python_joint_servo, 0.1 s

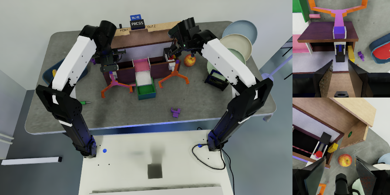R joints 25 95 95 -47 18 -17, 439 -167 244, 70 -1 -72, 40 -82 40, 56. L joints -22 102 107 -75 -11 153, 384 189 217, 37 5 -93, -13 99 0, 30. Camera -150 31 819, 47 -1 -88, -5 -100 -1
right.servo_j([0.434, 1.666, 1.659, -0.814, 0.308, -0.297])
right.gripper.move(0.056)
left.servo_j([-0.376, 1.772, 1.868, -1.303, -0.193, 2.664])
left.gripper.move(0.030)

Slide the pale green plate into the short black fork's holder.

right.servo_j([0.389, 1.666, 1.684, -0.887, 0.256, -0.399])
right.gripper.move(0.057)
